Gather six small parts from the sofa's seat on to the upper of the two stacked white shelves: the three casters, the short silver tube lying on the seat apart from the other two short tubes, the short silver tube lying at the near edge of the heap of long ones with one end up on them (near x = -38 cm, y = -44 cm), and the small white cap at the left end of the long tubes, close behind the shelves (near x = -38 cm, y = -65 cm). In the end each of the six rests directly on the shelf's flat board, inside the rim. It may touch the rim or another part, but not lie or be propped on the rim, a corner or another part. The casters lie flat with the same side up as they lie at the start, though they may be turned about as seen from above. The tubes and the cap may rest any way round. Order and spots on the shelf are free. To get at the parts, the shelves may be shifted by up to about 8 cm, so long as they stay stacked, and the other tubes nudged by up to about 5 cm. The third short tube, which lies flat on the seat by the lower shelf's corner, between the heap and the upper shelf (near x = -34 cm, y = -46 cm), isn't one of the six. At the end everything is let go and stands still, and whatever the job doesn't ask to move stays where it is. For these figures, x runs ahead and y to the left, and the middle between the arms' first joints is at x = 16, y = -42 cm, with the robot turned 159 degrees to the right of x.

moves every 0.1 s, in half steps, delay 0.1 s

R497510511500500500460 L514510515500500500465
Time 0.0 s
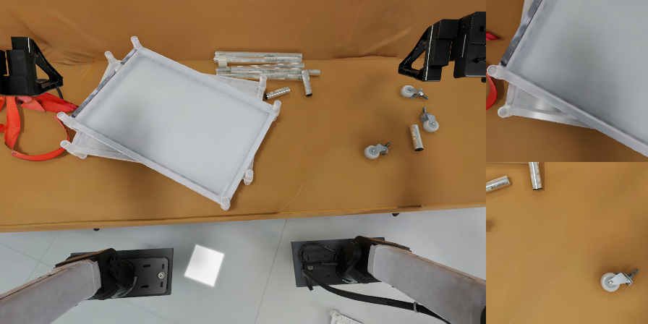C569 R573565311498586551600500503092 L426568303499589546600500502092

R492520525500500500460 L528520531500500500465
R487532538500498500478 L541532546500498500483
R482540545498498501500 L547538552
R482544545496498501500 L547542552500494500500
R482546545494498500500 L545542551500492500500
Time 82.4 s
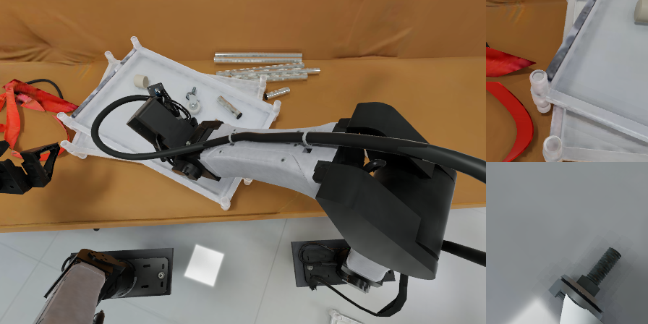C569 R461628316463571559587505549037 L403603294506554584600499493092

R479466487508498507490
R483472487507498504490
R485472487509500505490
R485476487507498504490
R490482484505498504490
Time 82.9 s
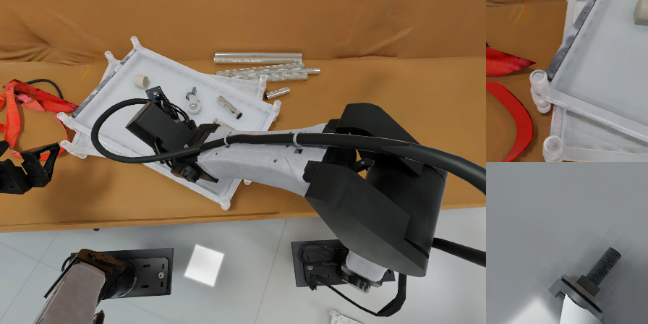C569 R460629316462571559587505549037 L403603294506554584600499493092

R492486485
R493490483
R498494480504498499490
R498494480
R498494480
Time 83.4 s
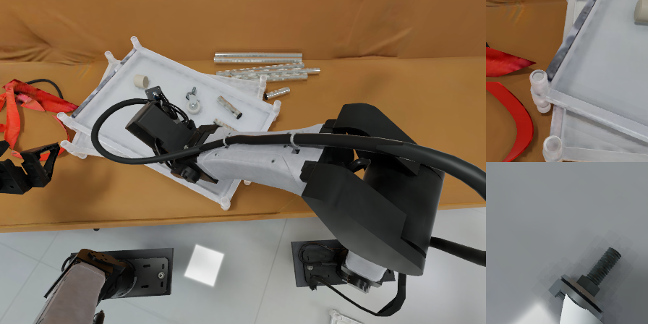C569 R459629316461570560587506549037 L403603294506554584600499493092

R498494480
R498494480
R498492480
R498494480
R498494480
R499494481
R499494481
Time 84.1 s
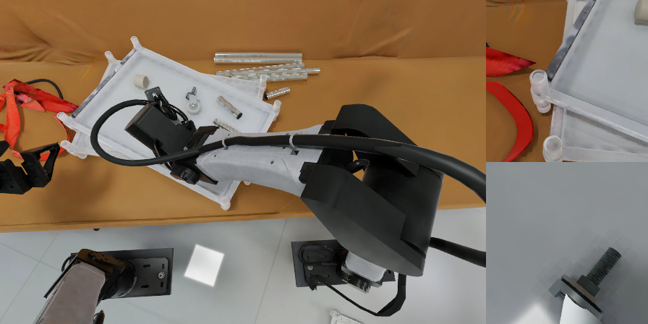C569 R459629316462569561587505549037 L403603294506554584600499493092

R499494481
R497494482
R499494483
R499494483
R499494483
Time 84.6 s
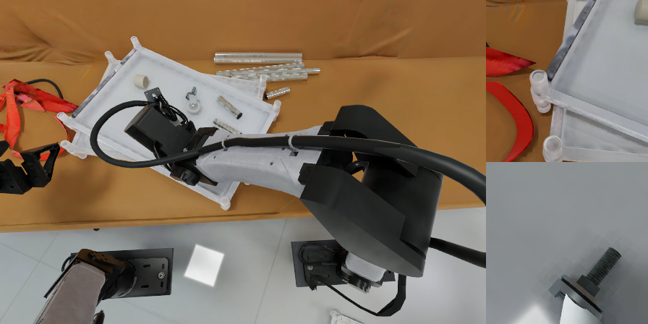C569 R459629316462569562587505549037 L403603294506554584600499493092

R499494483
R498494485
R498492485
R498492485
R498492485500498500538
R498492485500498500538
R500494485498498499530
R510494495
R509494497
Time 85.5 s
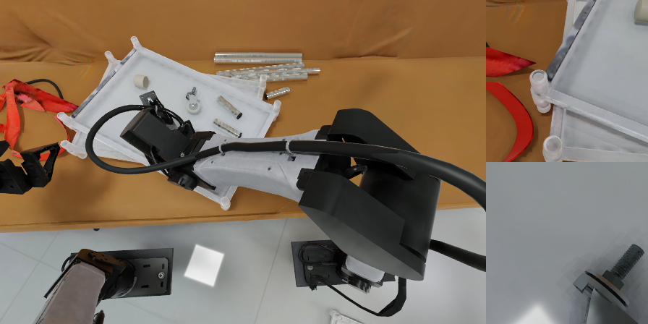C569 R458629314460569561586505551073 L403603294506554584600499493092

R509494497
R509494497
R519472493
R529452488
R544432486499508502500
R553416489502514509500
R562408496504526514500
R569406500506534514500
